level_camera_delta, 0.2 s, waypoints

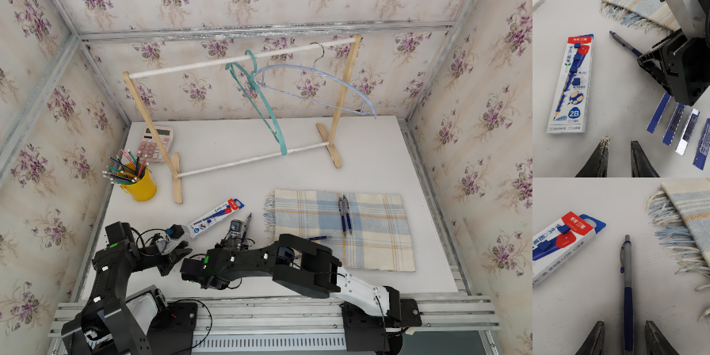R -104 896 338, 18 62 76, 97 0 -23, 36. L -253 846 303, 66 62 43, 55 0 -83, 21. Camera 923, -2 84 54, 100 2 0

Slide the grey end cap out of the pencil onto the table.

R504522494500500498501 L500500500500500500501
